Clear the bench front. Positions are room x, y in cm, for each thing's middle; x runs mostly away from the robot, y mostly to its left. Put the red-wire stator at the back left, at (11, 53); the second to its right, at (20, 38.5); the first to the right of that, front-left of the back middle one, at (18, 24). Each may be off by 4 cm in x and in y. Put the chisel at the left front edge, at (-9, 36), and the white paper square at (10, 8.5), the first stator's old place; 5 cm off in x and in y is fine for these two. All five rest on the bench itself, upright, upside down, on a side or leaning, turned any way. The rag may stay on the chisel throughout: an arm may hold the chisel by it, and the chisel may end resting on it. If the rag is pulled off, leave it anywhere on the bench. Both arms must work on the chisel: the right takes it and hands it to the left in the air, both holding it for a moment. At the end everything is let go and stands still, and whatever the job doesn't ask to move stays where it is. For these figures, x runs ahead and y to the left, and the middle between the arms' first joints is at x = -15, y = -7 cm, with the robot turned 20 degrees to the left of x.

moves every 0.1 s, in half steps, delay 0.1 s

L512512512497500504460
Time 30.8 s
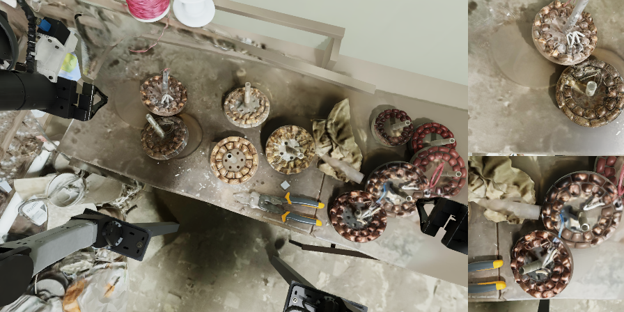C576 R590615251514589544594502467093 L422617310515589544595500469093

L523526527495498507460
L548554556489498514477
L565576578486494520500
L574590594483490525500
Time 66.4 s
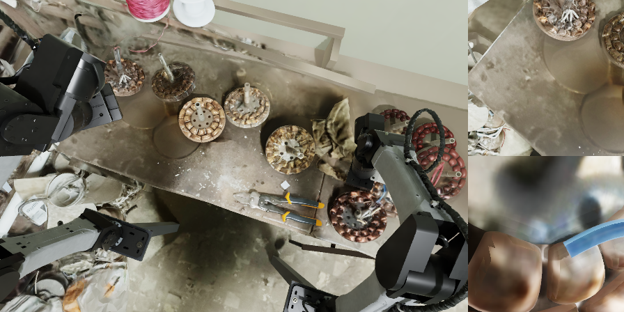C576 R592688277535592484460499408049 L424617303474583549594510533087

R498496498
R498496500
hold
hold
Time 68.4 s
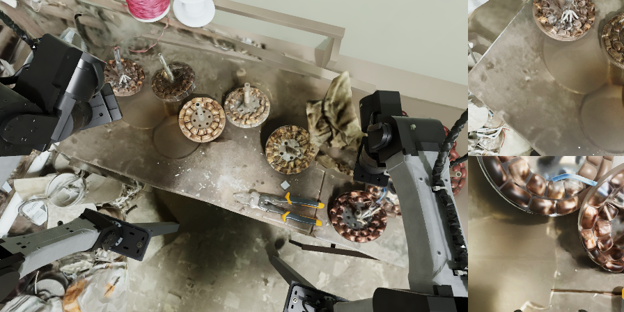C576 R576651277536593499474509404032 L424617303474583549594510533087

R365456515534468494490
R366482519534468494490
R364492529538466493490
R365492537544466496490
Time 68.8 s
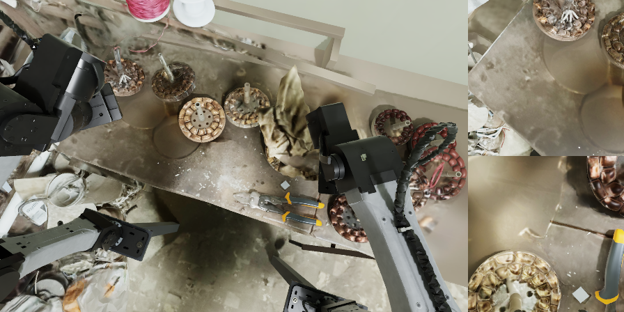C576 R552645276535592517496520402032 L424617303474583549594510533087

R361486545547466497490
R360488552553468502490
R356492558554470504490
R355504566554476506490
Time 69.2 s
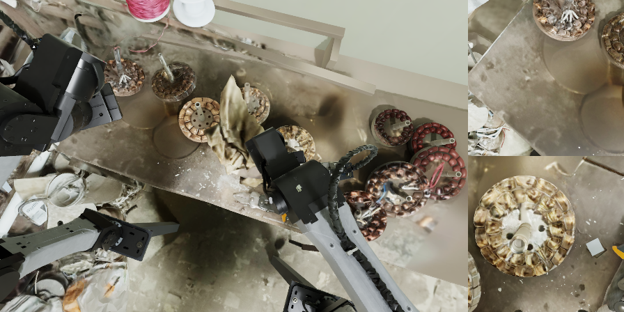C576 R529648277529588536519532407032 L424617303474583549594510533087

R353510576555478511490
R352532590555484513490
R356552594554486515490
R357558599554488516490 L518508499
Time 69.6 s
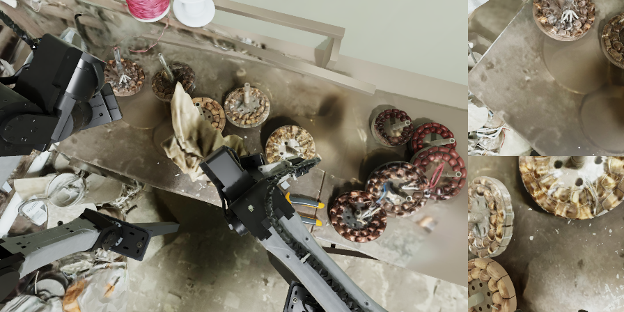C576 R508653282520581555532548418032 L424617304474583549594510533087

R354552600555488521490 L539514499
R363536598555490523490 L565526498
R372524592552492524490 L582534497
R398504576547496521490 L568532497
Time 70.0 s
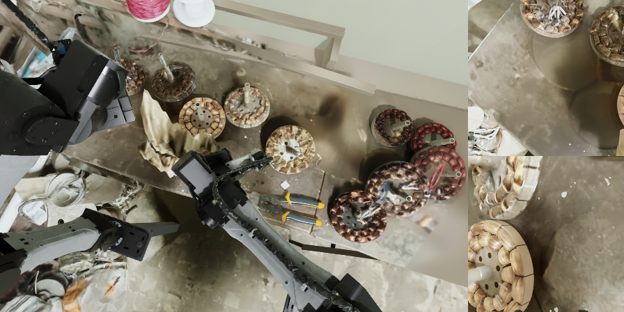C576 R490668291511574567537559428032 L432620304475583549595510531087

R416488565543498520490 L550524495500492500500
R438466555537500519490 L521510498502492498500
R452454548533502519490 L505502497502494500500
R462450540529504518490 L498498498
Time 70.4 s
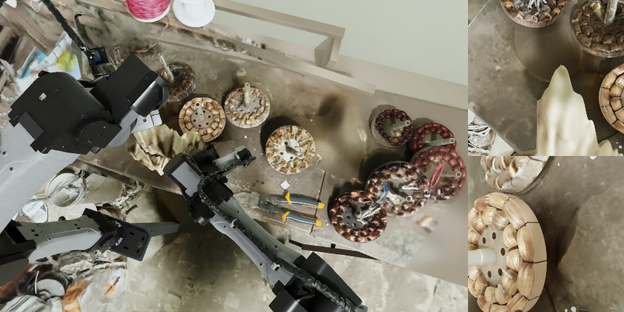C576 R482674296507568573538566435032 L441624304475584549594510532087

R467454536526504515490 L496498497
R469458533524504515490 L498498498
R469458533524504515490 L496500497
R472462529522504514490 L497500495
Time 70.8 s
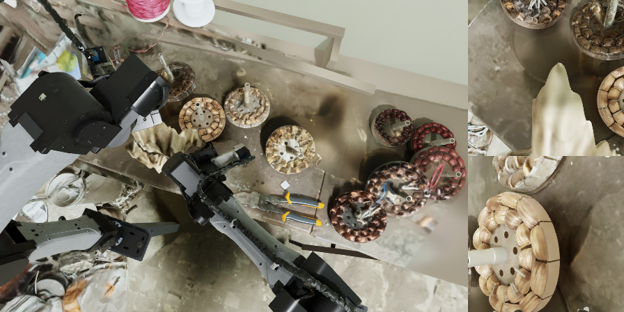C576 R481672297506566575537569437032 L441623304475583549594509533087

R477472522516504511490 L497502495
R483484513511502508490 L497502495
R490492508507502505490
R495496505
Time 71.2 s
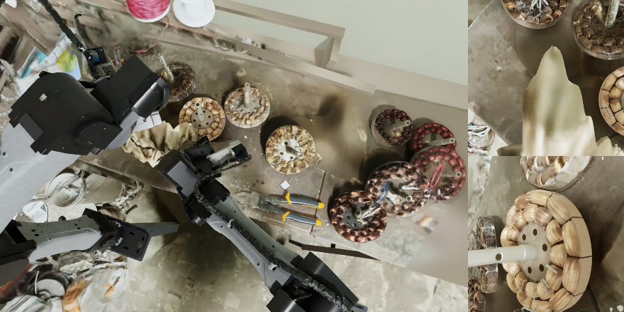C576 R478668300504560580533574442032 L441623303474583549594510533087

hold
hold
hold
hold
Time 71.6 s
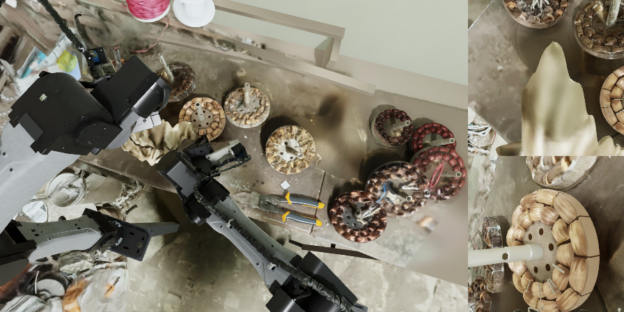C576 R478668301504559581532576443032 L441623303474583549594510533087

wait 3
L504514513498500502500
L505528525493502505500
L498556542493502505500
L490578553493502505500
L487572548
L496554542499506496500
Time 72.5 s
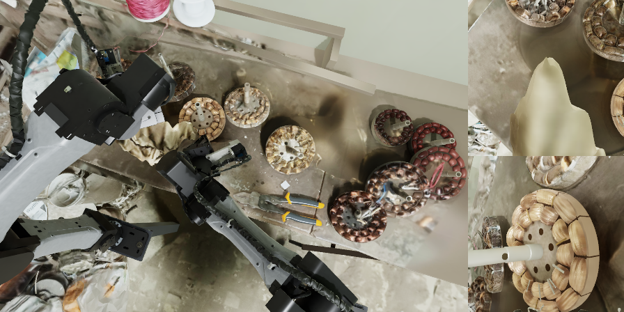C576 R478668301504559581532576443032 L438632308469584545593516534087

L506528530502508492500
L511514518502506492500
L512506510502506492500
L509504506499504494500
